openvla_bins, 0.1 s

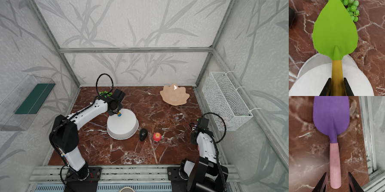R 371 301 832, 38 46 80, 91 -4 -41, 34. L -211 95 901, -16 21 96, 77 -59 25, 20. Camera 886, 0 -64 -76

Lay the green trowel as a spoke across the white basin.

129 130 132 130 128 127 89 128 130 131 128 128 128 22
